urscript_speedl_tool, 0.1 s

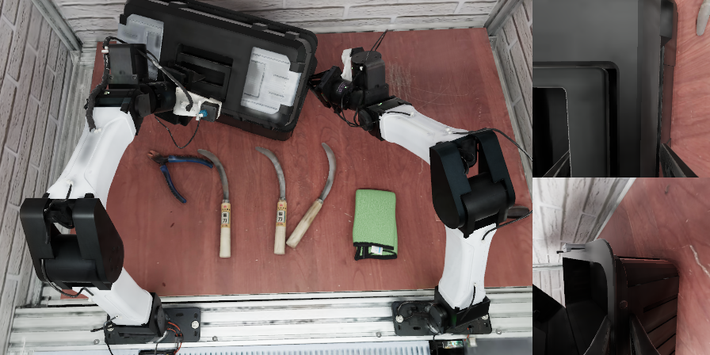R 94 816 532, -64 49 59, 49 85 -17, 17. L -163 738 460, 51 68 52, -22 70 -68, 69. Camera 915, -2 94 33, 100 2 0

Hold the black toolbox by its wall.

speedl(in_tool([0.000, 0.000, 0.000, 0.00, 0.00, 0.00]), a=5) # right
rq_move(255) # right
speedl(in_tool([0.012, 0.041, -0.033, 0.66, 0.03, 0.25]), a=5) # left
rq_move(164) # left
